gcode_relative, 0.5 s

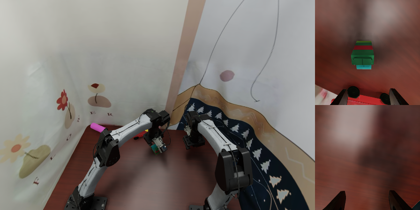R 302 -233 117, -2 -2 -100, 32 -95 1, 59. L 322 -3 104, -1 1 -100, -65 76 1, 55. Camera -94 -54 865, 69 5 -72, 7 -100 1

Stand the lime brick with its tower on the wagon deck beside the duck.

T1 G91 G1 X0.6 Y-0.3 Z0.4 A0.0 B0.0 C0.0 S58.0
T2 G91 G1 X0.9 Y-0.8 Z-14.5 A0.0 B0.3 C-0.2 S55.6
